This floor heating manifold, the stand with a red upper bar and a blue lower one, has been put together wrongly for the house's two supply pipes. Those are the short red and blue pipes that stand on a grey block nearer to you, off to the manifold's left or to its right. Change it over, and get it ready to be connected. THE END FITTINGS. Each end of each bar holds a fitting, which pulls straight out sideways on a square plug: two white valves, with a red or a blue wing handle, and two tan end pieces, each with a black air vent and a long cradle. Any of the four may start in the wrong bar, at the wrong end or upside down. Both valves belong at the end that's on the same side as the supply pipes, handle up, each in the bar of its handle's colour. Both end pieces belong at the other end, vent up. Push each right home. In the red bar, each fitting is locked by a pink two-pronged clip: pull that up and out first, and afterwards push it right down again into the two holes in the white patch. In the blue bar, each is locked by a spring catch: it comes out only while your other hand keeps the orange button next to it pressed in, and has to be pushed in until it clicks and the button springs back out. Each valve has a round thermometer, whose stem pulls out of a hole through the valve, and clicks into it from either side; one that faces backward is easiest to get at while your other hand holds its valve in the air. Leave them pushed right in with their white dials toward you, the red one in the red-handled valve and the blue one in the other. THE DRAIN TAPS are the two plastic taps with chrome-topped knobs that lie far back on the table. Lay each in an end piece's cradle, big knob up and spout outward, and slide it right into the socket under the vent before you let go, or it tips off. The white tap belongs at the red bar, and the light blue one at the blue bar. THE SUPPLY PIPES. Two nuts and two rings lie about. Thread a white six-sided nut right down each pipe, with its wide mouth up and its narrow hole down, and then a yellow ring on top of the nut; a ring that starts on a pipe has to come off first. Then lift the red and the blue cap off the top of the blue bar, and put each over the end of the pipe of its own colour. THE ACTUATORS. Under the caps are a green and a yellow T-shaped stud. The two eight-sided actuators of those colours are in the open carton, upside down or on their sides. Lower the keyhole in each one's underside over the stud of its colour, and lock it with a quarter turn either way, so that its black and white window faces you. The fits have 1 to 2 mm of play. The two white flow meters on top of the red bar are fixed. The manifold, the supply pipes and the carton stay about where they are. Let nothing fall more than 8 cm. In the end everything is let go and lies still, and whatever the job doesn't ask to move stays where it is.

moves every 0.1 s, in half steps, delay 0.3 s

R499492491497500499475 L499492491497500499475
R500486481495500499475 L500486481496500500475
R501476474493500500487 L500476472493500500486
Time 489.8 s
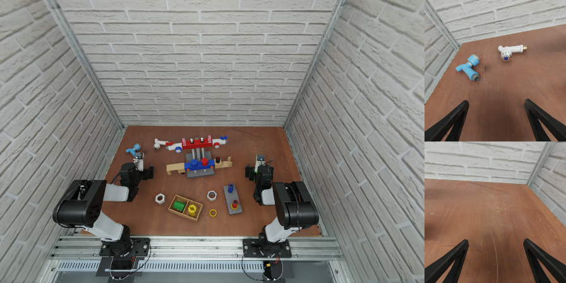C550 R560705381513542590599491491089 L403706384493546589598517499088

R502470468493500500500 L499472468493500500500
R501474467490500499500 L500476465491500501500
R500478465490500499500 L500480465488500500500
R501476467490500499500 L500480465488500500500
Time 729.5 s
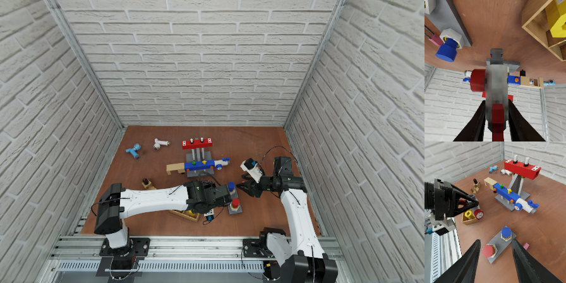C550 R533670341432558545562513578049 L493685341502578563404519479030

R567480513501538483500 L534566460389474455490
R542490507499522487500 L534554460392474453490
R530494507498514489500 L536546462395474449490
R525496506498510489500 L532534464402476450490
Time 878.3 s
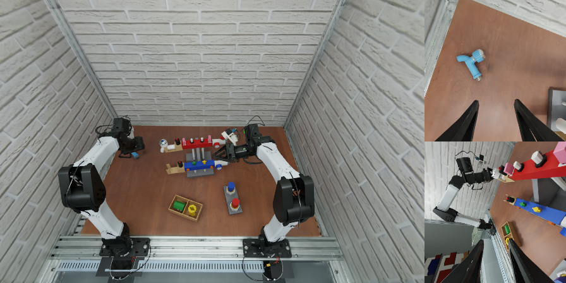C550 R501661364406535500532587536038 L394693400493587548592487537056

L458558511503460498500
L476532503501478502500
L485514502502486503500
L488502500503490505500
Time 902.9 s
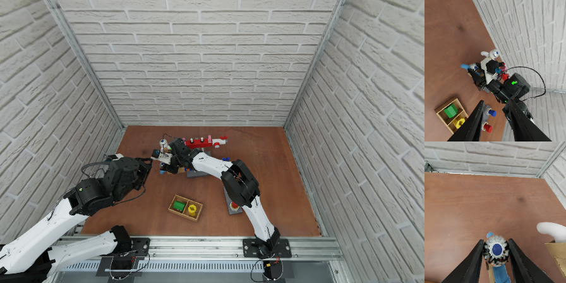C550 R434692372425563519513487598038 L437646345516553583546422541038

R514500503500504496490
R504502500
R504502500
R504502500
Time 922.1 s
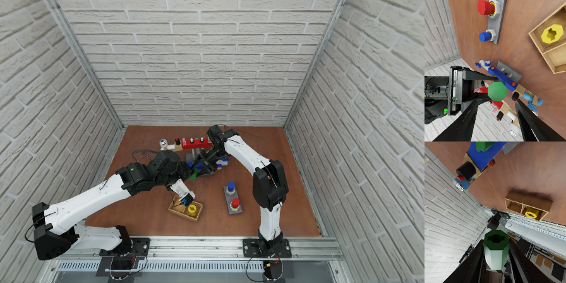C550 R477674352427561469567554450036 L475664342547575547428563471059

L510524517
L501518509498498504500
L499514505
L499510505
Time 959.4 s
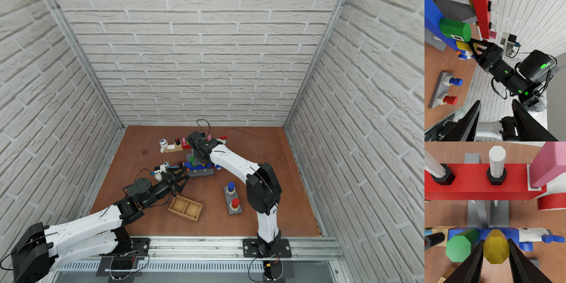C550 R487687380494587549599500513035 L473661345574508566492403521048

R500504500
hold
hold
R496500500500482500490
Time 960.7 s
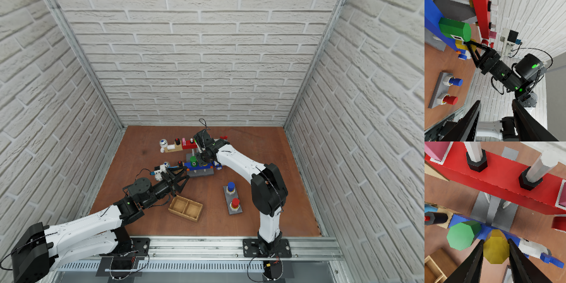C550 R487688380474587542584498555035 L473661345574508566492403521048

R488498477498418504490
R492500475495420503490
R495500473494420501490
R496500470494422501490
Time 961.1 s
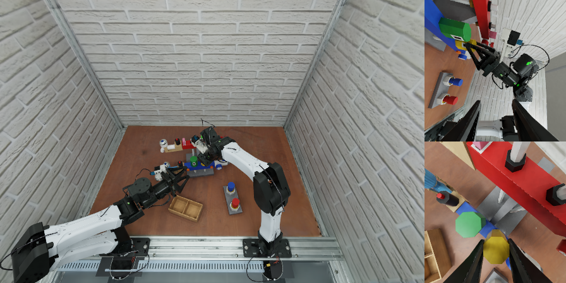C550 R486688379461587531560497580035 L473661345574508566492403521048

R497500469494422501490
R501500467492422502490
R503500466489422502490
R506500464489424502490
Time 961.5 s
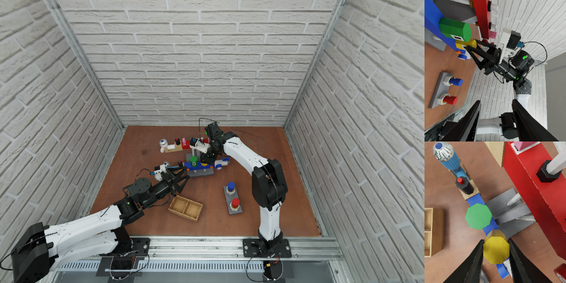C550 R486688379454587517530497595035 L473661345574508566492403521048

R504500479492442502490
R503498493495460503490
R503498493495476503490
R503500493495486503490
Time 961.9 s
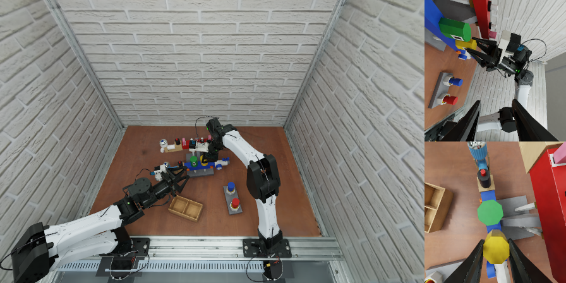C550 R486688378452588501497498600035 L473661345574508566492403521048

R501498495496490505490
R501498495495494503490
R501498495495496503490
R501498495495496503490
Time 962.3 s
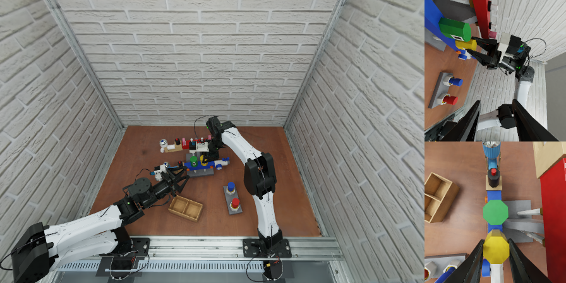C550 R486688378453588497489498599035 L473661345574508566492403521048

R501500495495496503490
R501498495495498503490
R501498495
R501498495
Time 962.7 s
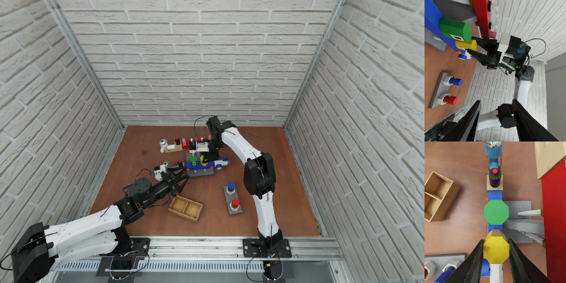C550 R486688378452588495487498599035 L473661345574508566492403521048

R501498495
R501498495
R500498496
hold
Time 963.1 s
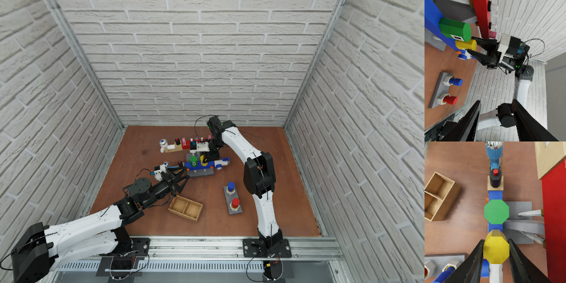C550 R486688378451587494487499599035 L473661345574508566492403521048

hold
R501498497500500500518 L492504498513506513515
R499498498500500500518 L484510493523510526515
R499498498500500500517 L467520485544522553508
L459534475559534574500
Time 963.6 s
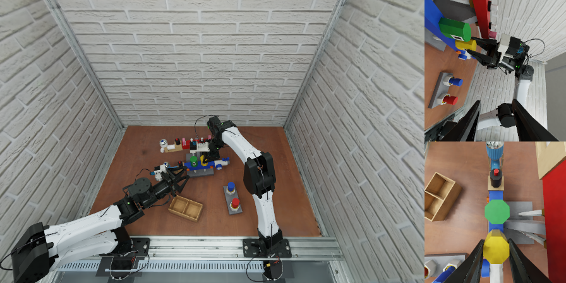C550 R486688378451587494487499599036 L473661345574508566492402520055

R511480498500500500500 L452542471567540588500
R523462495497500499500 L452552463571546595500
R537440492495498499500 L453554461570546593500
R548430487493498497500 L451544462573546589500
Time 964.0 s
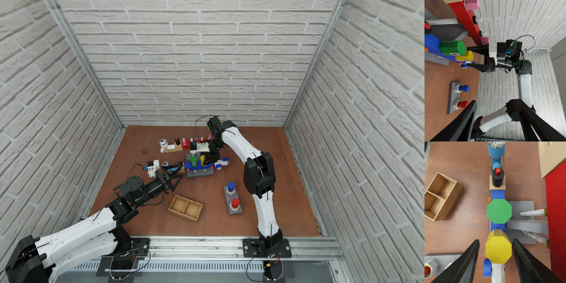C550 R487688377452587493487501599052 L464659346576509564517402494063

R550438479496506505500 L449530463576544583500
R548454471497514514500 L449518466578544579500
R545456463505526527500 L449510466579544576500
R541434471521536543500 L449506466581544575500
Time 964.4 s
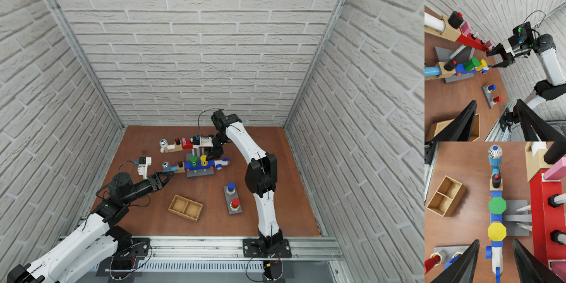C550 R492677378451587494488501599052 L453665344578522559552425459063

R543416467533546555500 L452506466575540569500
R545410466538552563500 L457506468572536564500
R552420455537556564500 L464498480551524546500
R558428446533556566500 L471488494534510529500
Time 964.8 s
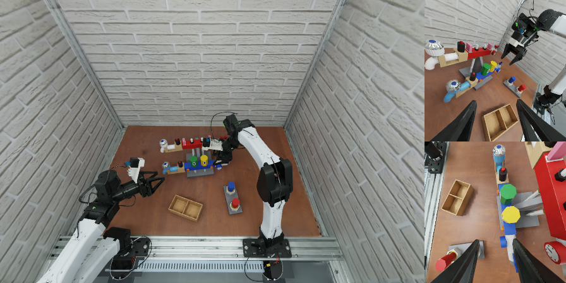C550 R502675368440580500504503600052 L441666343575527560566470431063

R560436440529556564500 L486486497518506515500
R562440437528554562500 L499486494509506506500
R558448437526550559500 L505488490504508502500
R557458435523548557500 L505488490501508502500
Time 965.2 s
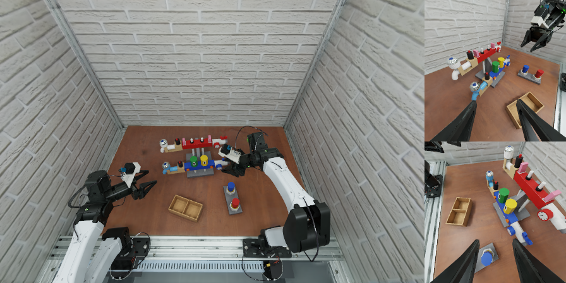C550 R514669354425559530535497594052 L434666343571529564567499426063

R545478451518538541500 L505488490500506500500
R538494463513530525500 L506488491500506500500
R519494486508518514500 L505494492
R511500498504510507500 L504498495
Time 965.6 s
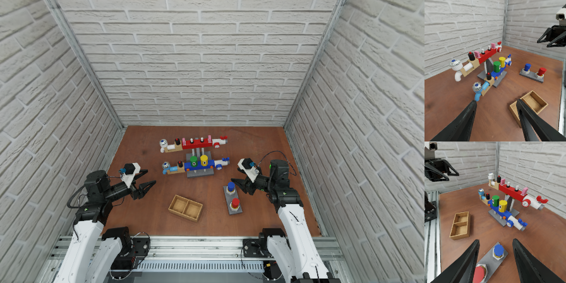C550 R524665341425534557560499580052 L434665343572529564566501425063

R505496504504506502500 L502500496
R504496507505504501500
R504496507507504500500
R504496507507504500500
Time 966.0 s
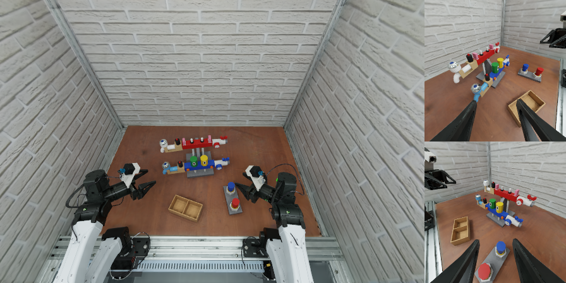C550 R526665339427529561565502576052 L435664342573529562564501424063

R504494507507504500500
R503492505506504499500
R503494505506504499500
R505498504
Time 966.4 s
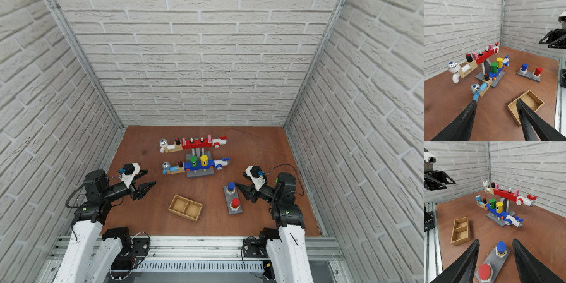C550 R526665339427528562565502576052 L435664342573529562564501423063

R504502502
R502504503
R501504502
hold
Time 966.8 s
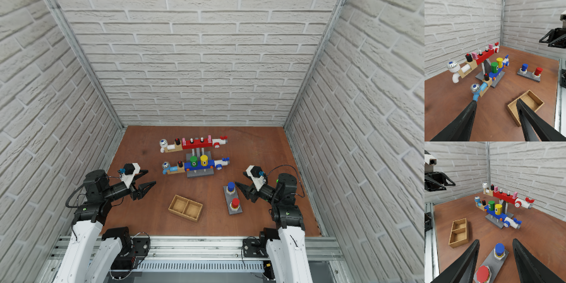C550 R527664339427527563566500575052 L435664342573529562564501423063

hold
hold
hold
hold
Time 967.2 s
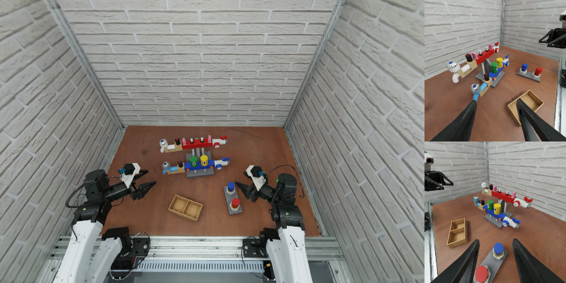C550 R527665340429527564567499574052 L435664342573529562564501423063

hold
hold
hold
hold
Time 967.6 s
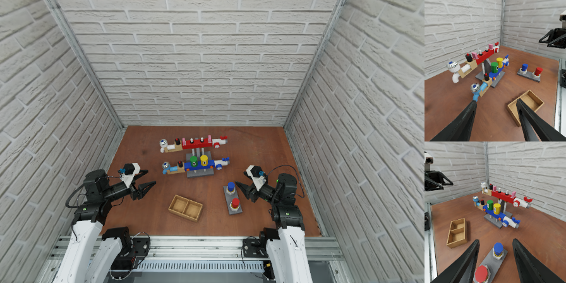C550 R527665340429527565567499574052 L435664342573529562564501423063

hold
hold
hold
hold
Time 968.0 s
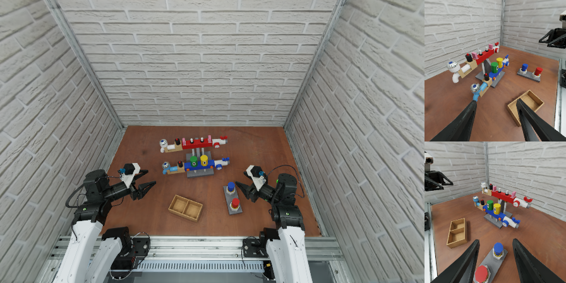C550 R527665340429527565567499574052 L435664342573529562564501423063

hold
hold
hold
hold
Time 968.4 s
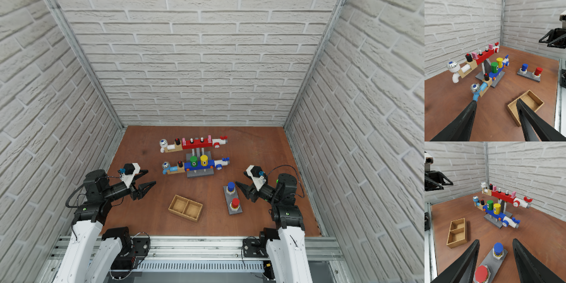C550 R527665340429527565567499574052 L435664342573529562564501423063

done
